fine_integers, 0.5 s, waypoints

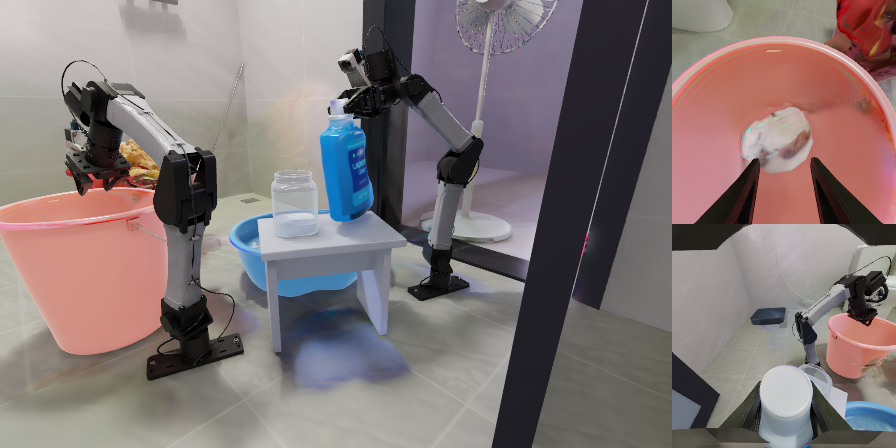R 6 -7 535, -37 91 -20, 93 36 -7, 44. L 226 514 362, 49 35 -80, 58 -82 0, 52. Camera -700 341 533, 85 -41 -32, -43 -90 0
611,-699,53482,-10821,-14914,-7981,4409,22563,51439,36188,-26743,-8497,-8959,5224

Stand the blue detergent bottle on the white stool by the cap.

-1938,-2695,51896,-9147,-15140,-7749,0,22564,51451,36188,-26726,-8513,-8953,5342
